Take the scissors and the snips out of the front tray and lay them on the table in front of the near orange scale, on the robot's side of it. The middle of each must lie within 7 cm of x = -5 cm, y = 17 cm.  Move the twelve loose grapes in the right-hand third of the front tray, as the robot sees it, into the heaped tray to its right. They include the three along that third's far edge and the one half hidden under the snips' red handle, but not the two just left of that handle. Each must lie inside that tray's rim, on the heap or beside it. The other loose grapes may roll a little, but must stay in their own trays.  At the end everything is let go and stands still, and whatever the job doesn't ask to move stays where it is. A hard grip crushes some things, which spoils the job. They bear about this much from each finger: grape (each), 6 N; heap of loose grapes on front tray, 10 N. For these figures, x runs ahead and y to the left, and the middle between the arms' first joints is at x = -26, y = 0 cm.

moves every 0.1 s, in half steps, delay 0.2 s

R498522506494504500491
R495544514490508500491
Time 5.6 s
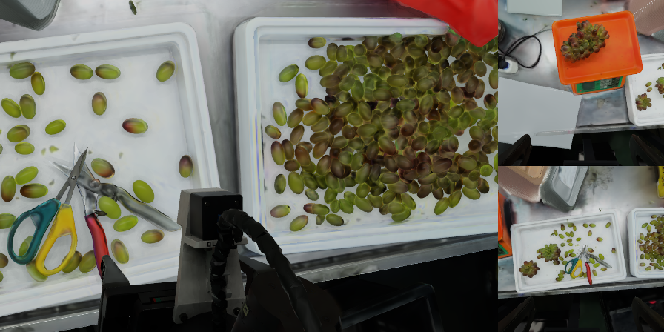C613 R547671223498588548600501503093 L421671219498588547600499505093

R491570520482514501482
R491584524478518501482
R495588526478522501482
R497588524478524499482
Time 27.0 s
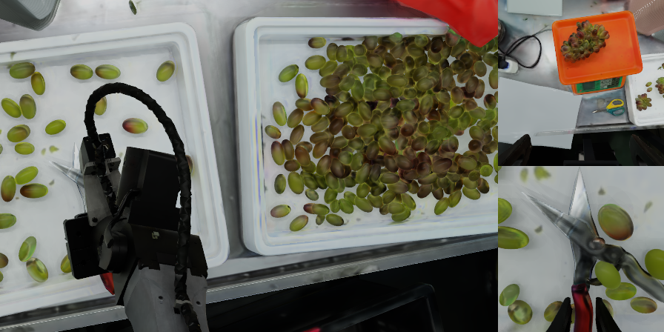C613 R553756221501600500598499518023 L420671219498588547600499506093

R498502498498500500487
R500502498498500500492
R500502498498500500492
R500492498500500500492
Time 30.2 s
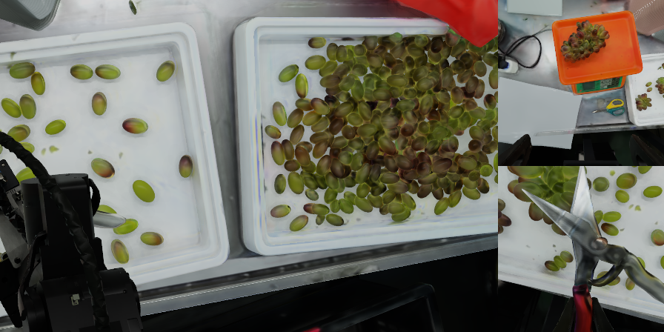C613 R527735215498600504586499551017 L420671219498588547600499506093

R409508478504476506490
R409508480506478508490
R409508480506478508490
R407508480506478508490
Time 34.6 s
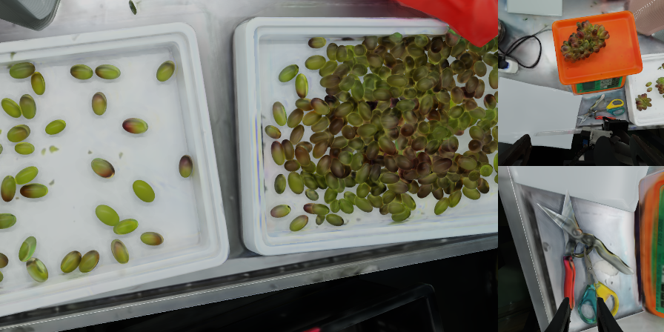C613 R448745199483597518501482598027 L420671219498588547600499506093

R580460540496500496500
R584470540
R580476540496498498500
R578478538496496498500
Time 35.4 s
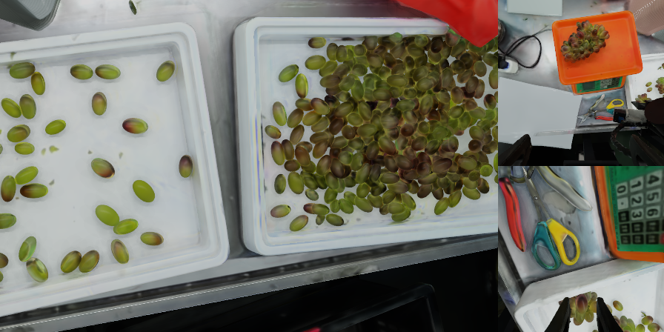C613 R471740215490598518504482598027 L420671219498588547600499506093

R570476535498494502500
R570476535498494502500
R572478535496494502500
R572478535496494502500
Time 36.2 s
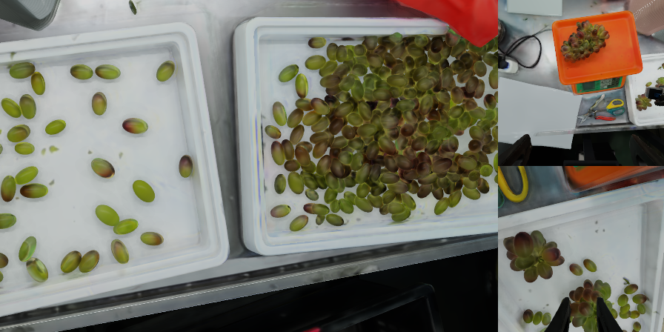C613 R498740231495599516505484599027 L420671219498588547600499506093

R564478545498494502500
R566486543496494502500
R568492539494494500500
R568492539494496500500
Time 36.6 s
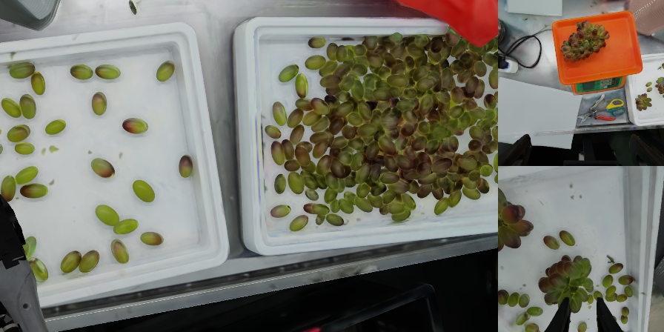C613 R510738239497598518505482598027 L420671219498588547600499506093

R566490541494496502500
R566488541496496502500
R566488539496496502500
R566490539494496502500
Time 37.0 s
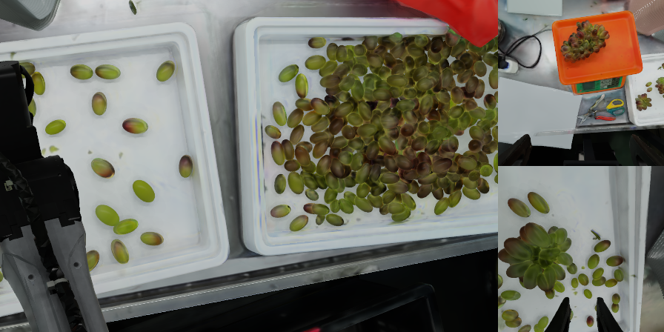C613 R522738247500599517505483598027 L420671219498588547600499506093

R566494539494496502500
R568496539494496502500
R568504535494496502500
R567508533494496502500
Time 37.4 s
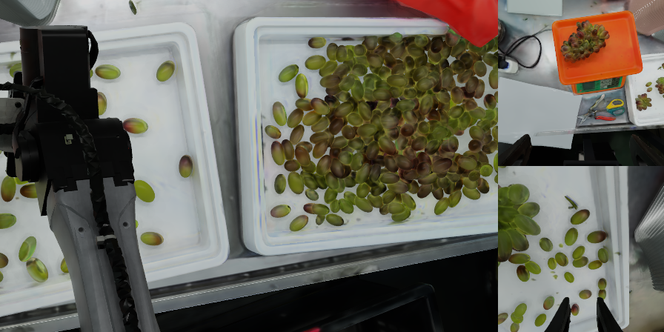C613 R534739256502599517506483598027 L420671219498588547600499506093

R563522533494496502500
R555528529494496502500
R537522518
R522524509
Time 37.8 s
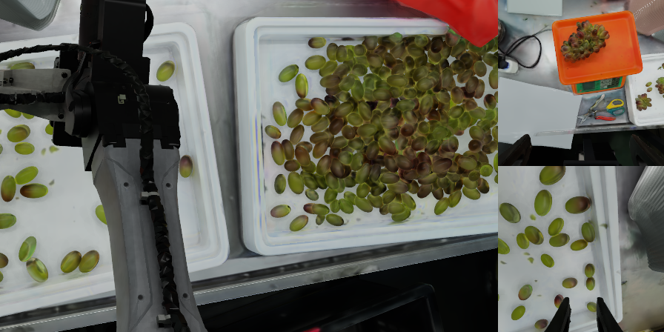C613 R545743262504599515505484599027 L420671219498588547600499506093

R514524509
R510528510
R510530508
R510526504
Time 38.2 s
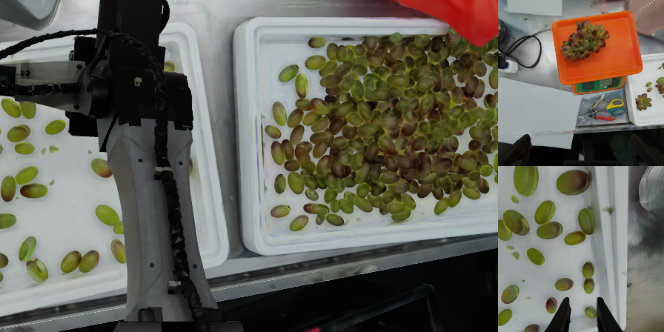C613 R548747264504599514504486599027 L420671219498588547600499506093

R508522500
R506520498
R506520494
R506522492
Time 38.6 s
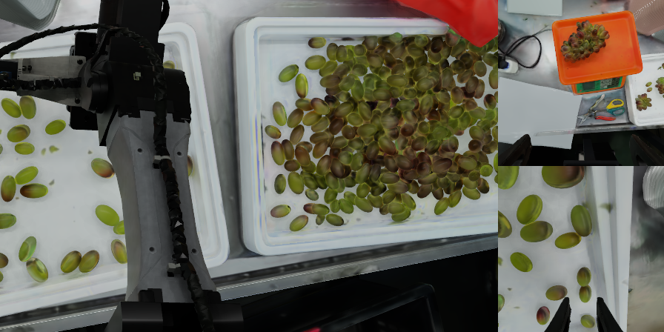C613 R549751266504599516503484599027 L420671219498588547600499506093

R506522492496502504500
R504518492496502504500
R502512492
R502506490496502504500
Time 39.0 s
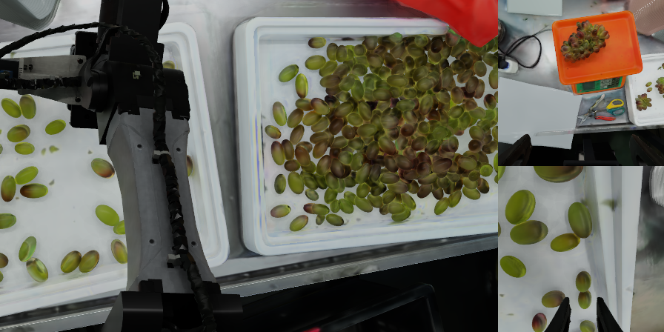C613 R550754266504599516503484599027 L420671219498588547600499506093

R503504488496502504500
R503504488496502504500
R503504488496502504500
R500502492
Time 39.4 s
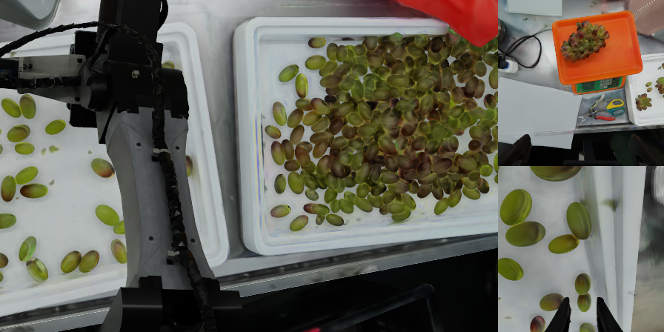C613 R550755266504599516503484599027 L420671219498588547600499506093

R498502494
R496502494
R496500496
R496500498
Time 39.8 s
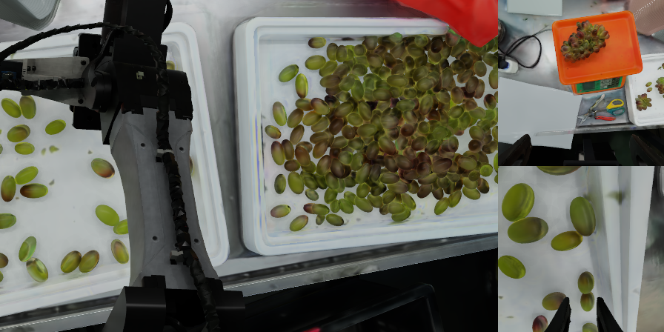C613 R550755265503599515504485599027 L420671219498588547600499506093

R498500498
hold
hold
hold
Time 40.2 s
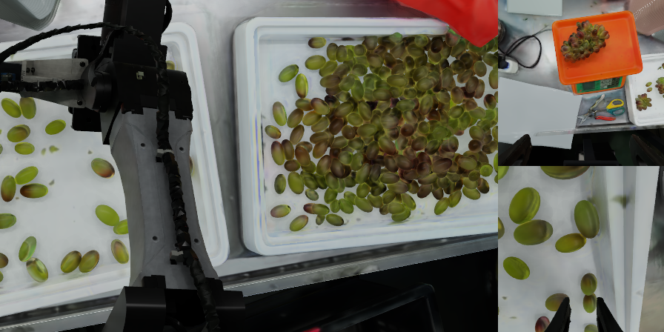C613 R550755265503599514504486599027 L420671219498588547600499506093

R496502506
R491504512500498502500
R491508512
R495508516
R497510518
R497512520506500500500
R497514522508500498500
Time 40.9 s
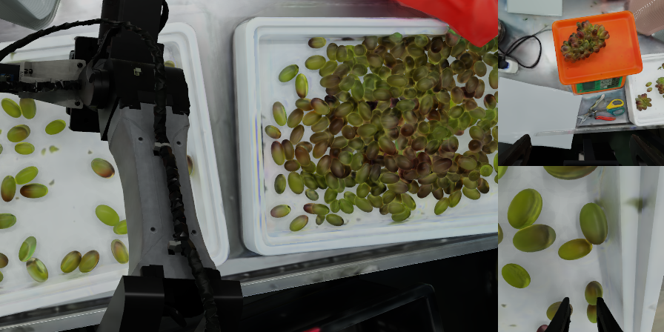C613 R550758264502599511504489599027 L420671219498588547600499506093

R497516520506500498500
R497516516504500500495
R498514510502500500495
R498508508502500500495
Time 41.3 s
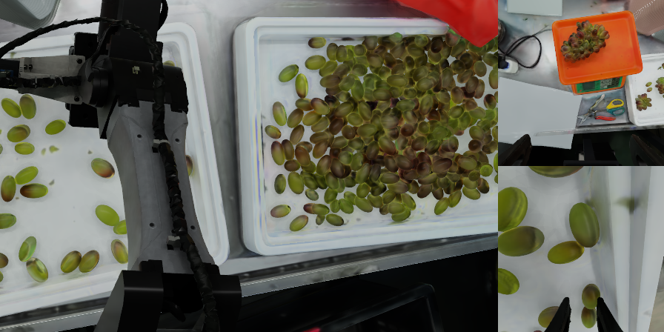C613 R550759266502599514504486599025 L420671219498588547600499506093

R497496512504500500495
R497496514506500498495
R497496514506500498495
R497496512
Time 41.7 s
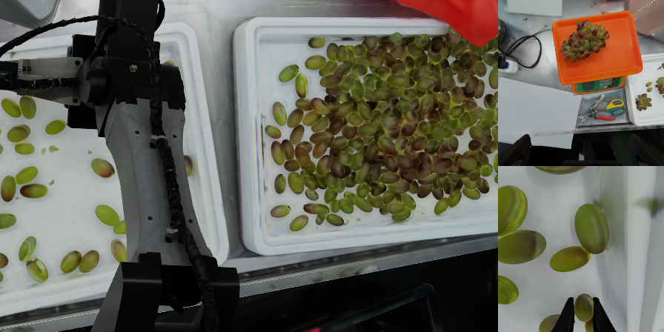C613 R550761265502599512504488599017 L420671219498588547600499506093

R498496508
R498498506
R498498504
hold
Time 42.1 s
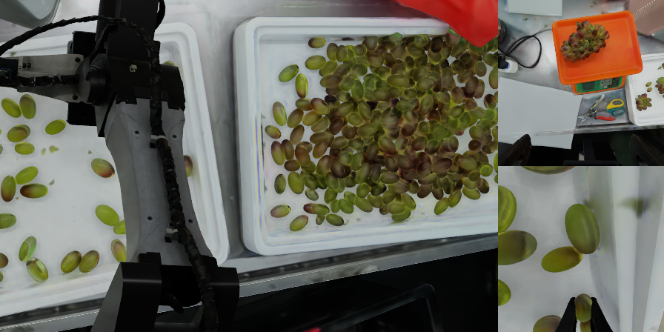C613 R549761267502599514504486599015 L420671219498588547600499506093

R500490500
R502482498
R502470496
R502460494
R502460496
